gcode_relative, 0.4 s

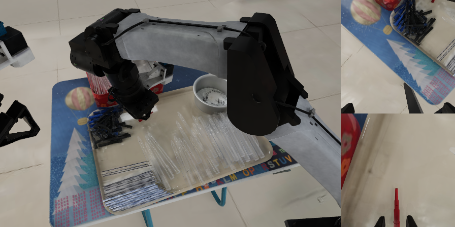R 305 70 28, 16 -19 -97, -76 -65 0, 24. L 184 272 176, 34 -23 -91, -58 -82 -1, 94. Camera -72 42 491, 63 -7 -78, -7 -100 4

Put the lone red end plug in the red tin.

T1 G91 G1 X-0.5 Y-0.2 Z-7.2 A-0.5 B0.4 C-0.4 S24.9
T2 G91 G1 X0.0 Y0.0 Z0.0 A0.0 B0.0 C0.0 S94.3
